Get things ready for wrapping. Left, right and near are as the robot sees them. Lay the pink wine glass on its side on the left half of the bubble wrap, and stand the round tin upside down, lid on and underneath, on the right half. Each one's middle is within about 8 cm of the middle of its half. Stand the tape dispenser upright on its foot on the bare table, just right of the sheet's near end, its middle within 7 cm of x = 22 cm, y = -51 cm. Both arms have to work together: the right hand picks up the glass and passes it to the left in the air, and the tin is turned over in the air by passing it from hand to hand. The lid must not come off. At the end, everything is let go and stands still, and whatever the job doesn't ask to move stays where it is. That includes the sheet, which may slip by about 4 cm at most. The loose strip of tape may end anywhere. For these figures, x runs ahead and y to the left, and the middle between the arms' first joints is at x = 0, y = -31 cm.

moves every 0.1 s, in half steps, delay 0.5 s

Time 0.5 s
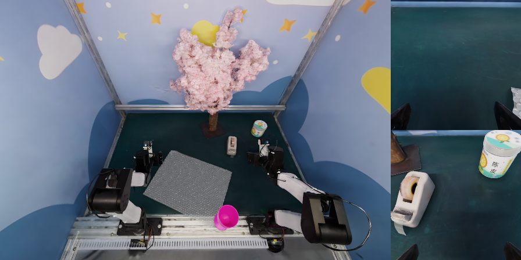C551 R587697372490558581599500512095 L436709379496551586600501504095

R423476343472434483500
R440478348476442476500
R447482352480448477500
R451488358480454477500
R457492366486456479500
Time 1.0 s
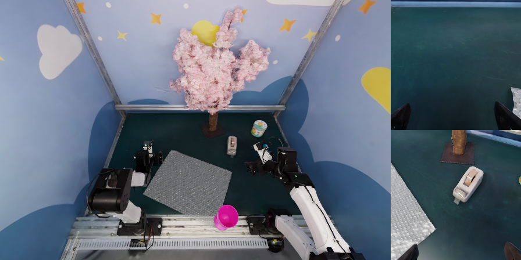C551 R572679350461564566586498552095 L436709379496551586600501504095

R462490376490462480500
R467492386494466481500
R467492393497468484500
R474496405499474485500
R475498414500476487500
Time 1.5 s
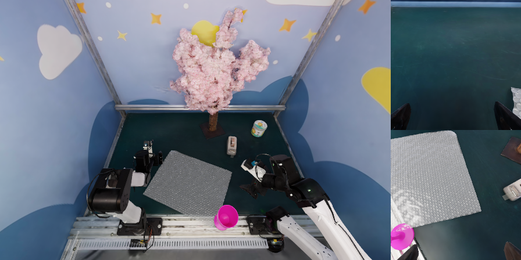C551 R555671322445574540554495584095 L436709379496551586600501504095

R475496440501486492500
R475488460502492501500
R488492486499500502500
R497494497499502502500
R499494502
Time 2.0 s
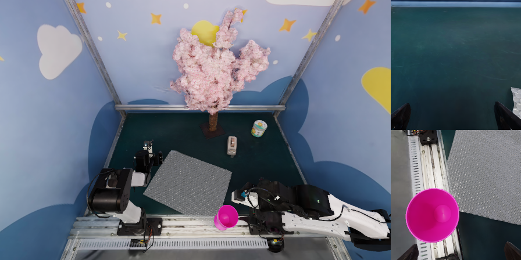C551 R545671294442580513513494599095 L436709379496551586600501504095

R499494502
R499494502
R499494502
R499494502
R499494502
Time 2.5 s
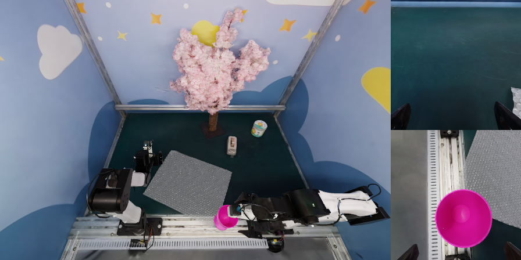C551 R542672286445583507504494600095 L436709379496551586600501504095

R499494502
R499494502
R499494502
R499494502
R499494502
R499494502
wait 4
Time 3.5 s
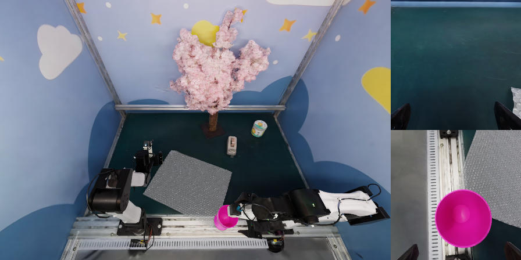C551 R542672286444583507505495600095 L436709379496551586600501504095

R494508504501500503500
R487516506503502505500
R480536502499498504500
R477560501
R470574501 L519506485496510501500
R463578498496494499500 L538514472492520499500
R460570500496494499500 L560500456494530500500
R461562498 L578480447498538499500
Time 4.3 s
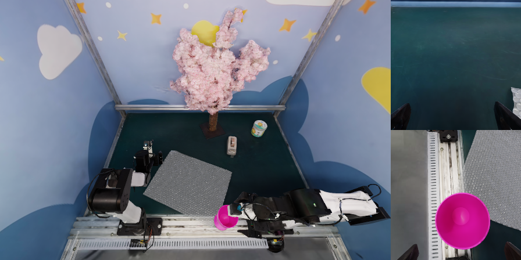C551 R541671287442581507505495600095 L436709379496551586600501504095

R470546496498496499500 L591458439504546499500
R480534498 L596454432506548500500
R490518499500498500500 L595460421504550501460
R497514501501500498500 L591468414501550503460
R504512499501500496460 L585474408501550503470
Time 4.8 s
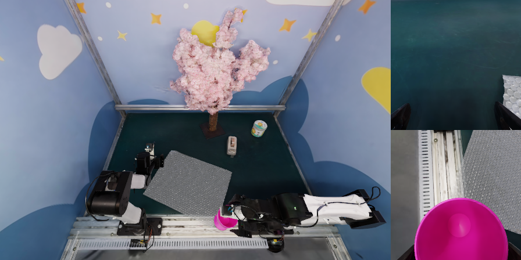C551 R536684288445583508506494600095 L440710375502554584600502496095

R506512500499500496460 L582480402501548504490
R506512500499500496460 L581486400501548504494
R506512500499500496460 L578486401501546504500
R509498497497496495460 L567474410506538506500
R514486496494494492490 L559462420512532508500
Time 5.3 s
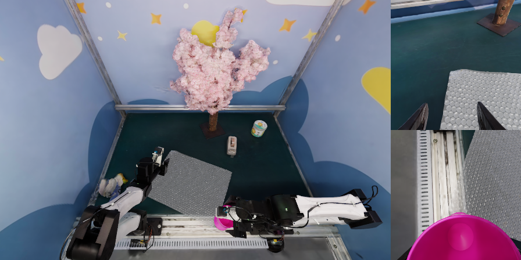C551 R533687288444583508506494600087 L458698363527545585595503468053

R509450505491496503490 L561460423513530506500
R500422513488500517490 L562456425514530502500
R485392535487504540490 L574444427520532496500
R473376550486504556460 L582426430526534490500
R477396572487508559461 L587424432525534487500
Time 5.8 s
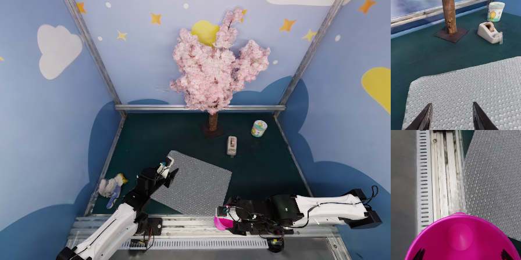C551 R534687289444583508506494600079 L475688345553538576580507441046

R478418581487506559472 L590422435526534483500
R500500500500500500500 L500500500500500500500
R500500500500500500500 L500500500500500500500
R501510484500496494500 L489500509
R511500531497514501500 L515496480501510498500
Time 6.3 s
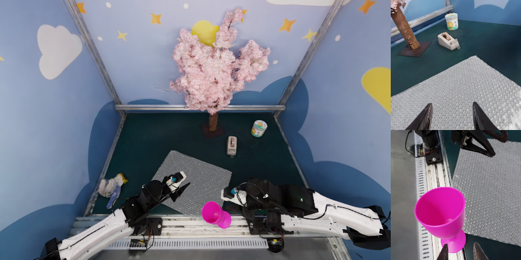C551 R533669299430570512519502598016 L492683327573532560559514420046

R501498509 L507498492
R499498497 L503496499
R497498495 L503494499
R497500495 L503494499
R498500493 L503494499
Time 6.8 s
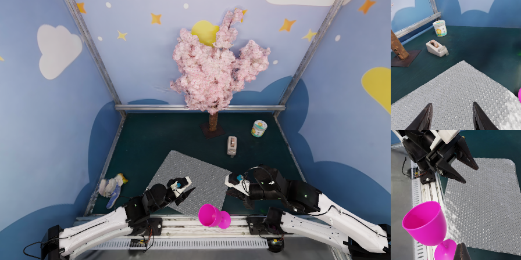C551 R533664306424563517527506596000 L497682323578531555552517417046

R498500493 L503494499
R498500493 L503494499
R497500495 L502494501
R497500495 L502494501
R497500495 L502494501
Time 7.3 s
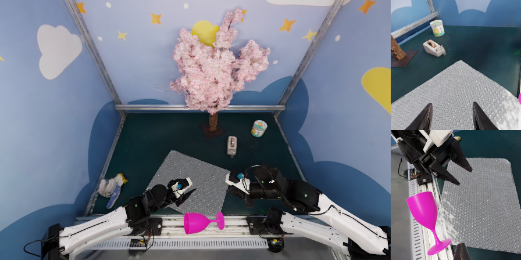C551 R533664307425563519528506596000 L497682322578531554551517416046

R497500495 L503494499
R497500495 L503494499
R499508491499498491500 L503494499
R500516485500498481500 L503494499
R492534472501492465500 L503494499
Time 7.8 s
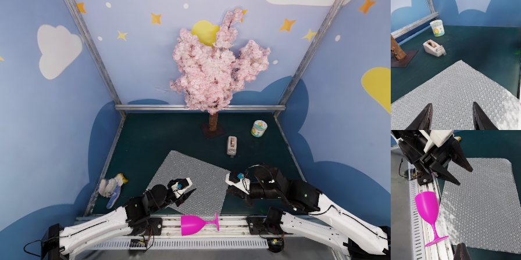C551 R533664307424563518528506596000 L497682322578531554551517416046

R485552462503486451500 L503494499
R477574453503480438540 L502494501
R476586452503476432540 L502494501
R478592457506472430531 L503494499
R479592460508468431507 L503494499
R485586468507470439500 L503494499
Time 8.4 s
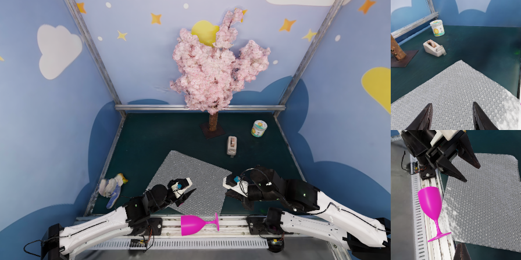C551 R532664304427567515524504597000 L497682322578531554551517416046

R490570474506472449500 L503494499
R499548483503480465500 L503494499
R504530487500486475500 L502494501
R509518492498494487500 L502494501
R508512494498498493500 L503494499
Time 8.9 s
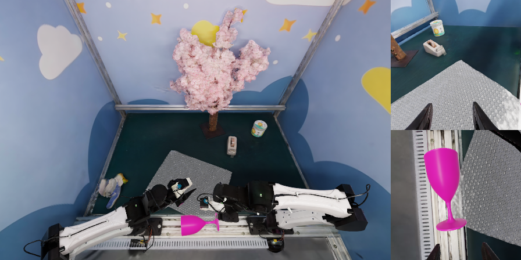C551 R523682292464593501501499600045 L497682322578531554551517416046

R512512495498500493500 L503494499
R512512495498500493500 L503494499
R512512495498500493500 L502494501
R512512495498498493500 L502494501
R512512495498498493500 L503494499
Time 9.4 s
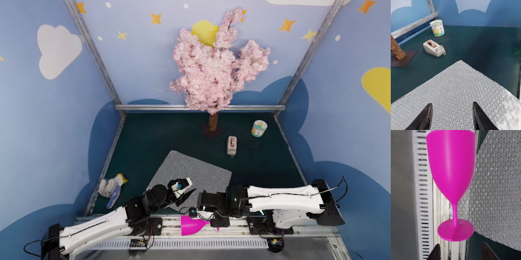C551 R519689290480598500492499600045 L497682322578531554551517416046

R512512495498498493500 L503494499
R512512495498500493500 L503494499
R512512495498498493500 L502494501
R512512495498500493500 L502494501
R512512495498500493500 L502494501
R512512495498500493500 L503494499
R512512495498498493500 L503494499
R512512495498498493500 L503494499
R508524494499498496500 L500494500
R505534491499500497500 L500494500
R504556487 L502494501
R502566486501498498500 L503494499
R500578487 L503494499
R497586489 L503496499
R492584493500500500500 L500496500
R489580494 L500496500
R488564498500500500500 L503490497492502493500
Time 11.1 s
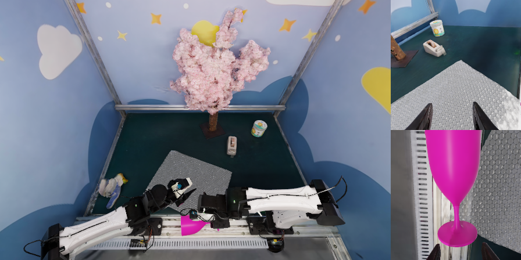C551 R520694289481598499492499600045 L497682322578531554551517416046

R492554498 L504486493482504490500
R499536497501498498500 L504476495473502481500
R507528498 L503466497466500476500
R511514497500498494460 L504454499459498470500
R515508499501498492460 L504448499454498466500
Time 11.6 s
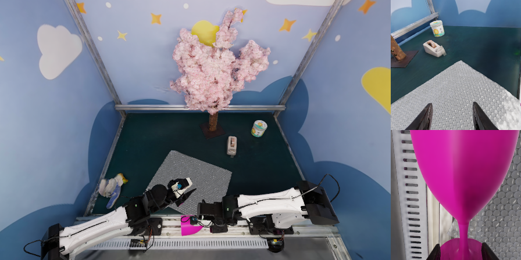C551 R520710287483599498491500600045 L497682322578531554551517416046

R515506499501498492475 L504448501452496466540
R515506499501498492492 L504452501450496465540
R511490499496498494493 L504452499450498465530
R509476499491498495493 L502450501450498465510
R510462507486506506493 L503440503456498461505
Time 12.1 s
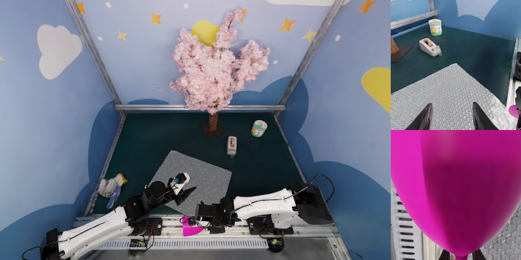C551 R518714287481598498491500600016 L497679323581530550554497416046

R509452518480516517493 L505430504459498457500
R494438532474528540493 L505430504459498457500
R479434538471534558493 L505424504459498457500
R480442542467538563493 L504426506459498459500
R478442543465538564493 L503430505460498460500
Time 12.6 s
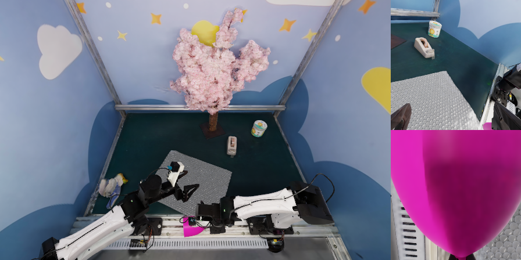C551 R519713287482598496491502600008 L497671324584525547554463424094

R481444544465538564493 L501440504465498466500
R484442543465536564493 L501446504470498469500
R486440544466534565493 L501456503480500479500
R485436546468534567493 L499464502488500486500
R487430548470534568493 L497480501496498494500
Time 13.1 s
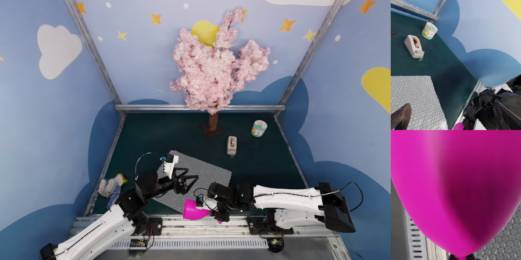C551 R519702296454588490511517598008 L498662326587518545545434440094

R487426548470536568493 L497494501500496500500
R489420547470536568493 L497494501
R492418544472536569493 L497494503
R495414549474540561493 L497494501
R497410554478546556493 L497494501
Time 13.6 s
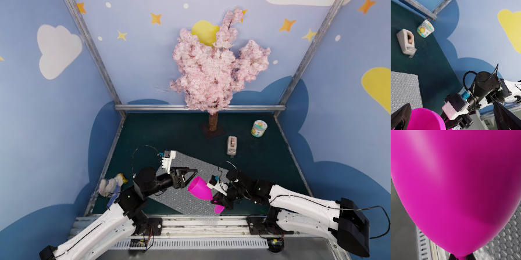C551 R520695307424564493529544585008 L498658327588514545537420453094

R491402541484534543493 L497494501
R491404529488526532493 L498494499
R493422517496514520493 L498494499
R494432513502508513493 L498494499
R496462505506502508493 L497494501
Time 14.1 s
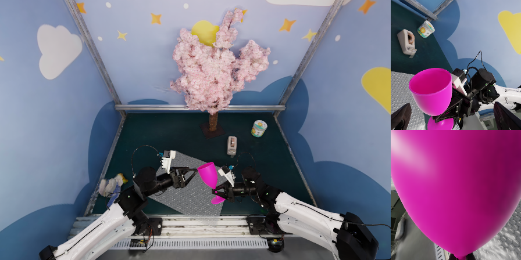C551 R521687316407535508532570564008 L498658327588514545537420453094

R498488499505498504493 L497494501
R498496499 L498494499
R499496502 L498494499
R498494499506500502493 L498494499
R498492499505500504493 L498492499
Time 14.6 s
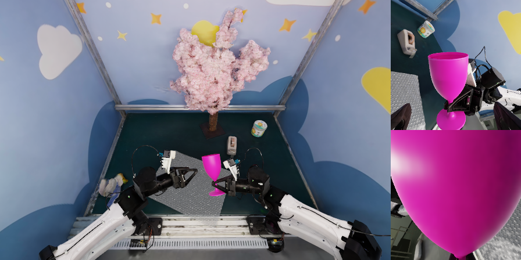C551 R520675320404523517528578556008 L498658327588514545537420453094

R498492499505500504493 L498492499
R499494502 L498492499
R499494502506500502493 L498490499
R499494502506500502493 L498490499
R499494502506500502493 L498490499
R499492502505500504493 L498490499
R499492502505500504493 L498490499
R497492501505500504493 L498490499
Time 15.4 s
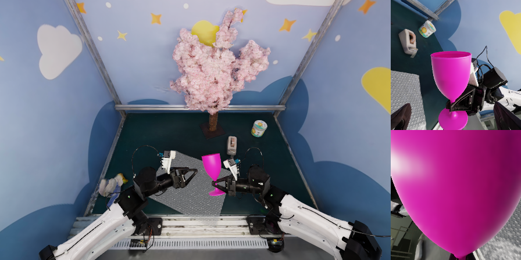C551 R520674320404522517528578556008 L498658327588515546538420454094

R497492501505500504493 L498490499
R497492501505500504493 L498492499
R499492502507500504493 L500492500
R499492502507500504493 L499496502
R499492502505500504493 L499496502
R499494502 L500496500
R499494502
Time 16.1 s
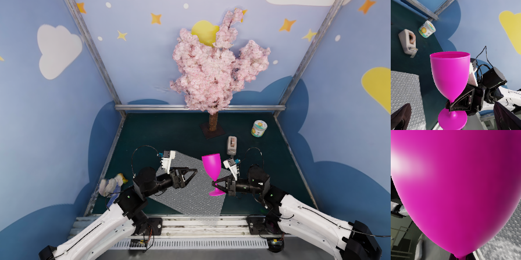C551 R520674319404523516528578555008 L497658327588515546538420454094

R502500501503500499493 L506496508501498496500
R503506497501500496493 L514494515502496494500
R503506497 L533498521501498492500
R503504499 L548502526499498491500
L561492532500500487500
R501496503 L567478539503498484500
R502496501 L569472541505498485500
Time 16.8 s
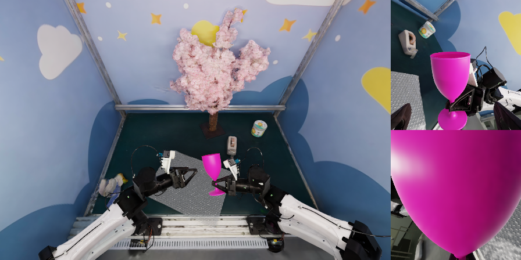C551 R520674320404522517528578556008 L498657327588515546538420454094

R502494501 L569466539507498483500
R500494500 L562470535507498485500
R500494500 L557476531506498487500
R499494502 L543484524505498491500
R501494503 L532488519504498493500
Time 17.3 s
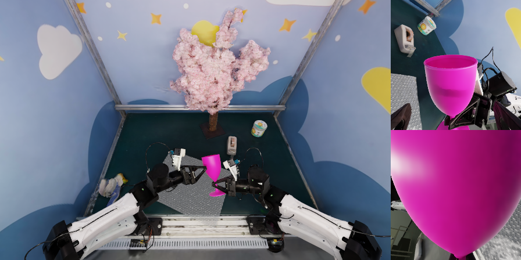C551 R521676319404524516529579555008 L509662332588518544538418457094

R501494503 L518490510502500494500
R499494502 L511492506501502496500
R499494502 L504502499500502500460
R499494502 L501510498497502501460
L504506493498506499460
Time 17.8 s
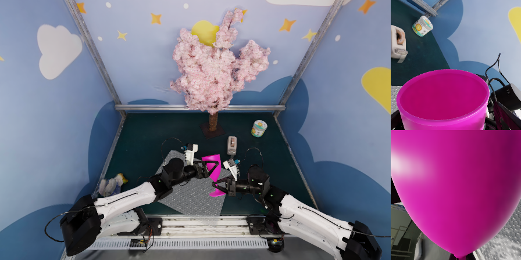C551 R521676319404524516529578555008 L520663338588516544537418456094

L504506493498506499460
R501498503502500501539 L504506493498506499460
R501498503502500501539 L504506493
R516514488496494494526 L504506493
R531530474489490488500 L504506495
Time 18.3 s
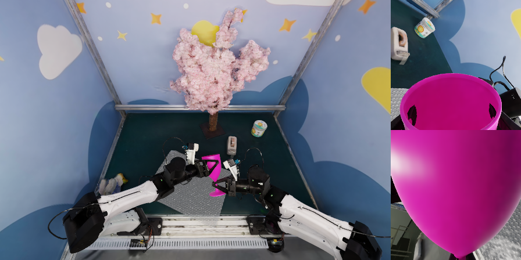C551 R521675319404524516529578556008 L521663340587517546538418457079

R553514471490488491500 L498520493497506503490
R567498467494486494500 L490532491495508509490
R581490482499494491500 L470540496493512521490
R588484495504498489500 L450548505492512531490
R593492532507510479540 L421558510489514547490
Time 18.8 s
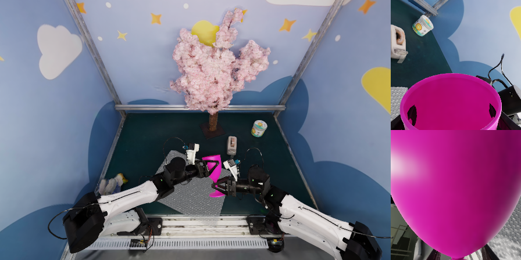C551 R522676319404525515529578555045 L521664339588517544537418457080

R597508559507520471540 L406560505487518559490
R603526586509530459530 L404562505486520569490
R612538603510540451510 L405574501484524577490
R616530615519542449506 L405592503483520585490
R621516627527544448500 L396608510483516593490
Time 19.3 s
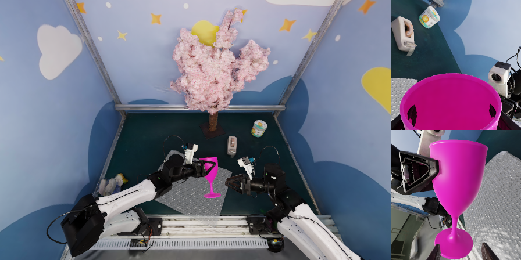C551 R538671322407527523536574557055 L516669340588527539543420459080

R622510630529546450500 L394610508482514595490
R623506632529548450500 L394600510484516594490
R625506633526550452500 L403594508486518590490
R629502634527552454500 L407592508486518588490
R628500638529554457500 L415594508486518584490
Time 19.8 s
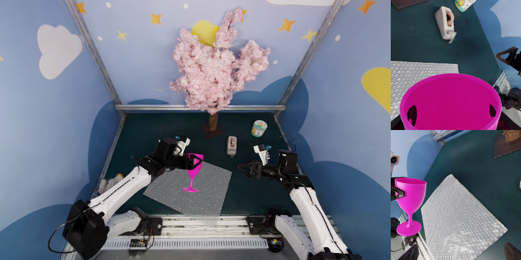C551 R560674344427546550568558545094 L499677347572562532569440460080

R626500637528558459500 L421594510487516580490
R617500639527558461500 L434592510490512562490
R612496641530556459500 L443588509493508546490
R601502642529552463500 L454562504495504530490
R590508638528550465500 L465546497494500519490
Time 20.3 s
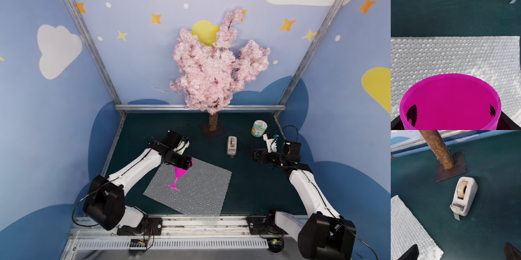C551 R581681367460557571591532526094 L484694353534592520587477456080

R572514622524540472500 L480522491495500509490
R556516606518530476500 L490510491494498504490
R539504576515518486500 L490508486494498504490
R528496551511512491500 L486510485494498506490
R510498520505504497500 L486510485494498506490
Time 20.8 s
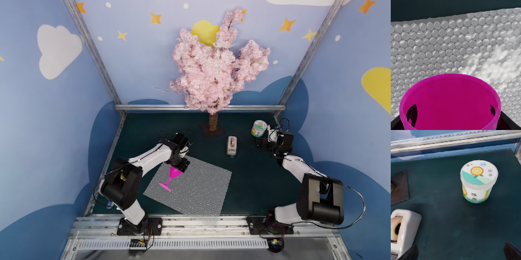C551 R600690392497557582600507499094 L477708356509599514587499451080

R501508503499500502500 L486510485494498506490
R498510499 L486510485494498506490
R496510499 L484510484494498506490
R496510499 L485510482494498506490
R498510499 L485510482492498506490
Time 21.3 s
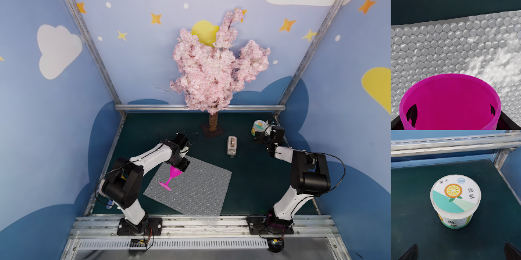C551 R608696407514552584599496486094 L478709357509598515587500451080

R498510499 L485510482491498508490
R498510499 L485510482491498508490
R498510499 L485510482491498508490
R498510499 L485510482491498508490
R498510499 L485510482491498508490
R498508499 L485510482494498506490
R498506499 L487508487494498504490
L490508491
L490508491
L492508493
L492506493
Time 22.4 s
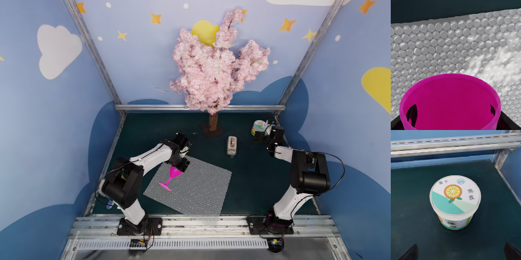C551 R608697407514552584599496486094 L477709356508599514587500451080

L490508493
L492508493
L492506493
L492506493
L492506493
L491506495
L491506495
L491506495
L493506496
L495504496
L498502499500500500490
L502500501
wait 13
R496492518508500502500 L498506506504500501490
R493484534516498503500 L497512510506500502490
R492498552519498506500 L496518511505498504490
R489506566522496505500 L493526508504498506490
R493518580520498504500 L492528504503498505490
R500522586518500502500 L491526501
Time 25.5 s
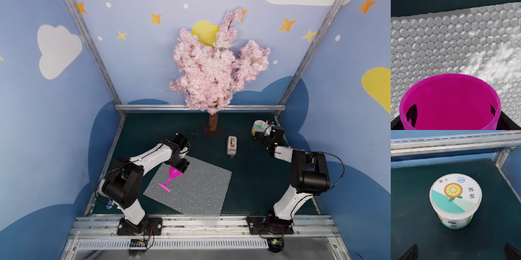C551 R608698407514553584599497486094 L477709356508599513587500451080

R508516585515502499500 L496518501
R514512580511504497500 L496518499
R512510561503504497500 L499514497500502500490
R509512543499502497500 L499510496498500499490
R508506526 L499508496498502499516
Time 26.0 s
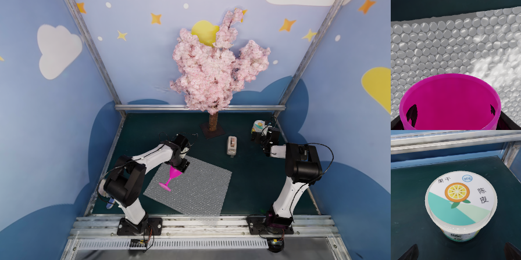C551 R607705414511550586599500487094 L477711357506599515587502452080

R506502519 L500508494498502499516
R505498510499502497460 L495496488496502501515
R504494506501502498460 L493482483493502502500
R503496503501502498460 L489460475493502502500
R503496503501500498460 L490434474494502500500
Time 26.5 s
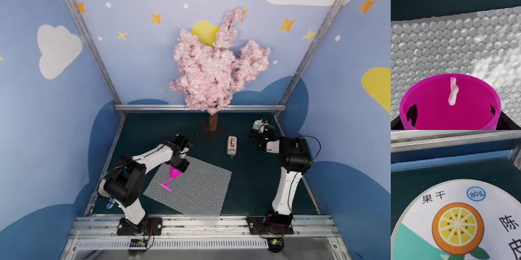C551 R608713426511548587599501486094 L477712357506599515588502452080

R497494491494502500460 L500408479499502496500
R491494476489506503490 L508392482503504490500
R463464459485500514490 L515394486508506482500
R437436442481492525490 L516404488512508476500
R414406422478490543490 L525418489519512466500
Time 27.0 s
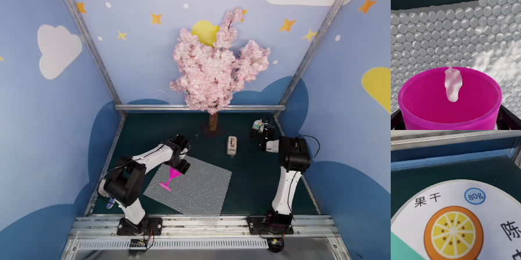C551 R609714427512548587599501486079 L475711355504599511588502452094

R402380414480490555490 L533424494526514458500
R395374403478492567490 L539424490532514452500
R389384395476492574490 L543426483531514449500
R383410387471492577490 L554426475532514447500
R377432378467490577490 L563422474532516445500
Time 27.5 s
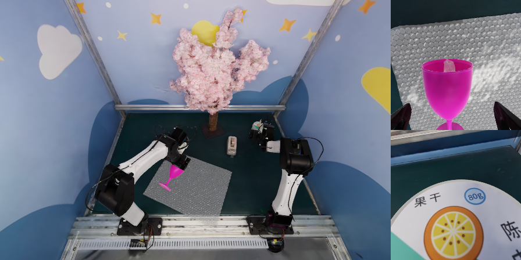C551 R604711421507556583599507487079 L477694354512598516587497451094

R374442377464490579490 L565424475534516446500
R373440379467488577490 L567422475535516444500
R372434387470490579490 L568422478537514445500
R371430393475490578490 L569420480537514443500
R368424401479488579490 L574418486540514441500
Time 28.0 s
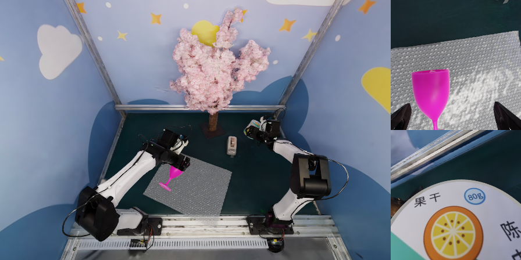C551 R585690404479562575589544488079 L483683351538587531582484445094

R368420407484488581490 L575416490541514440500
R369416411486488582490 L577424497540514441500
R368414413488490582490 L575428501539514443500
R377418425489494579490 L563440514536506455500
R387420434492500575490 L551448525533500462500
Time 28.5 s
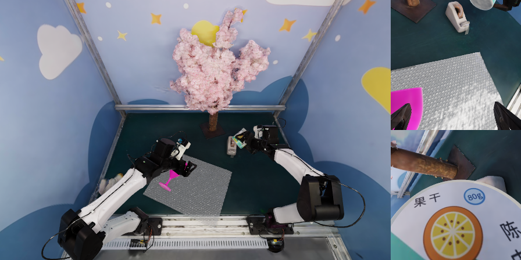C551 R564683384450561562565573481079 L492675346560569540573473437094

R410432452494502563490 L537452529526498473500
R429442465498504552490 L526452525521496480500
R461444490505506535490 L511466510514500488500
R482452505510506522490 L503482497508504496500
R494460511511504512490 L502486494507504498500
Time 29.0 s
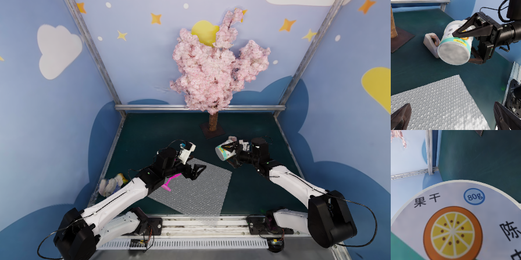C551 R535680361421540547526591466079 L505670344579541545559466427094

R498468506511500506490 L502486494507504498500
R499474504510500503490 L502482494508504496500
R498474506510500503490 L501482496508504496500
R498474506510500503490 L501482496508504496500
R498474506510500503490 L503480497508504496500
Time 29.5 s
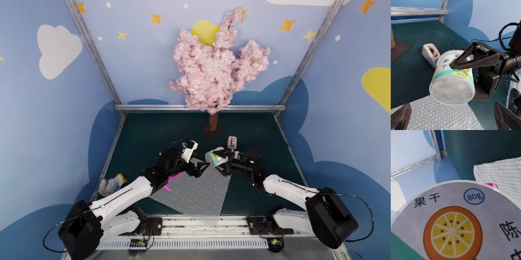C551 R524678353413526542507590458079 L509669347581535547558466426094

R498474506510500503490 L504480495508504496500
R499474504510500503490 L504480495508504496500
R499474504510500503490 L503480497508504494500
R499474504510500503490 L503478497508504494500
R499474504510500503490 L503478497508504494500
R499474504510500503490 L504478495508504494500
R499476504510500503490 L503478497508504494500
R499478504508500502490 L503478497508504494500
